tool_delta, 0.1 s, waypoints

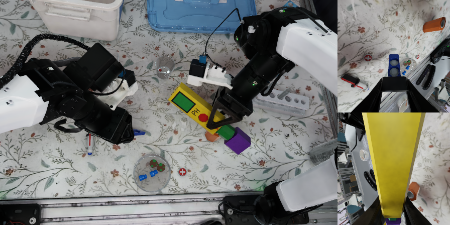R 162 574 201, -47 77 -43, 29 60 75, 35. L -36 610 173, 46 88 -9, 79 -46 -41, 44. Camera 694, 11 93 35, 99 -11 0

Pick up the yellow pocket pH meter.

R500500499500500501465 L546494492506525516456
